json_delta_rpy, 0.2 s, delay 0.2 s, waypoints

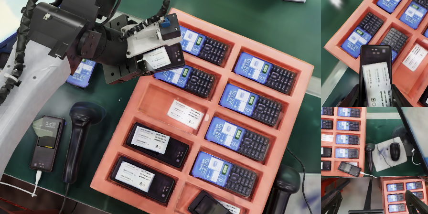R 277 -248 322, 48 -2 -88, -2 -100 1, 93. L 515 89 139, 30 -46 -84, -84 -54 0, 46. Camera 282 -24 815, 23 8 -97, 34 -94 0

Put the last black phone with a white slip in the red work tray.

{"right": {"position": {"x": -0.1, "y": 0.1, "z": 0.0}}, "left": {"position": {"x": -38.5, "y": -40.6, "z": 5.0}, "rotation": {"roll": -1.5, "pitch": 0.5, "yaw": -21.6}, "grip": 0.38}}
